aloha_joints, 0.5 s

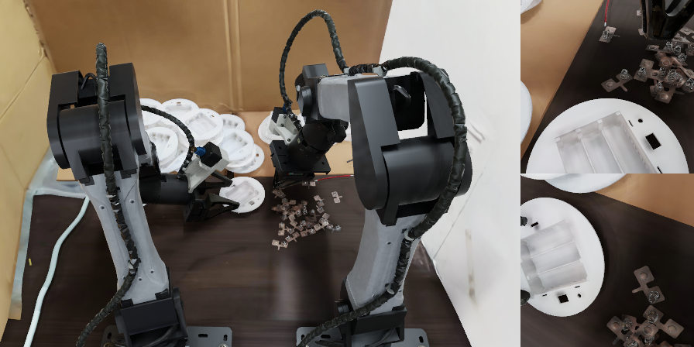R joints 11 94 58 -44 -23 -5, 291 -28 65, 8 41 -91, 33 -87 -36, 10. L joints 15 109 42 -20 65 87, 294 69 27, 25 -87 -42, -96 -28 -1, 55. Camera -255 -8 719, 66 2 -75, 1 -100 -1
[0.264, 1.899, 0.732, -0.349, 1.134, 1.519, 0.59, 0.195, 1.635, 1.008, -0.776, -0.396, -0.094, 0.11]

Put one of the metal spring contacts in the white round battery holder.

[0.267, 1.914, 0.736, -0.361, 1.085, 1.530, 0.59, 0.323, 1.731, 0.971, -0.480, -0.527, 0.020, 0.06]
